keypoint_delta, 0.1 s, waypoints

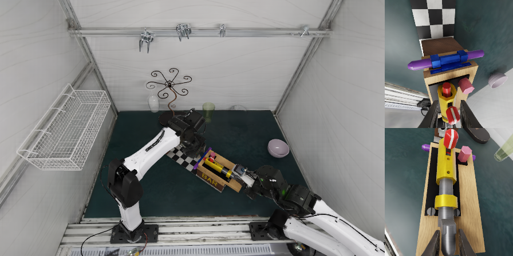R 215 708 312, -46 68 58, 57 -27 77, 23. L 44 680 420, 39 92 11, 55 -33 77, 26. Camera 887, 1 76 65, 100 -1 0

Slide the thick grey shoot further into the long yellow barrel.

R499499500508498509497504493 L501500500500499504496501496
